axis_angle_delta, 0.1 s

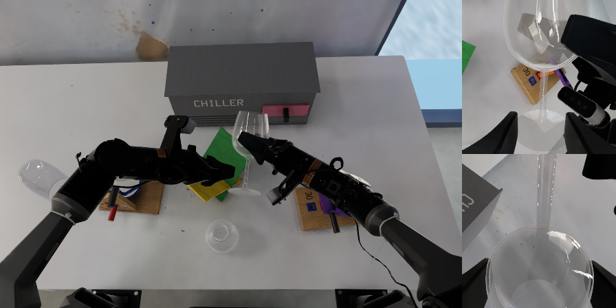R 326 -37 270, 58 81 -6, -43 37 83, 74. L 258 25 272, 19 -77 -61, -46 -62 63, 38. Camera 6 -18 852, 44 4 -90, 1 -100 -4

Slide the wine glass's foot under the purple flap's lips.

right position: 0.0 0.0 0.0; rotation: 0.78 0.09 -0.62 0.1; gripper: 6.3
left position: -0.2 -0.1 0.1; rotation: -0.14 0.25 -0.96 0.8; gripper: 3.9
